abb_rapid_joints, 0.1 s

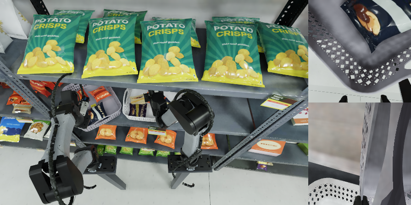R joints 35 99 26 70 22 -2, 380 -45 167, 98 21 -5, 22 -98 5, 3. L joints 15 53 39 -56 -7 28, 181 301 116, 29 21 -93, -16 -95 -26, 35. Camera -197 -61 865, 55 0 -84, -1 -100 -1
T_ROB_R: MoveAbsJ [35.0,98.9,25.7,70.1,22.4,-1.7], vmax, fine, tool0;
T_ROB_R: g_MoveTo 2.6;
T_ROB_L: MoveAbsJ [14.9,53.0,38.7,-56.1,-7.5,27.6], vmax, fine, tool0;
T_ROB_L: g_MoveTo 35.2;

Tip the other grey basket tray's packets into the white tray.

T_ROB_R: MoveAbsJ [27.9,94.0,22.0,75.9,14.8,-1.7], vmax, fine, tool0;
T_ROB_R: g_MoveTo 0.0;
T_ROB_L: g_MoveTo 36.2;
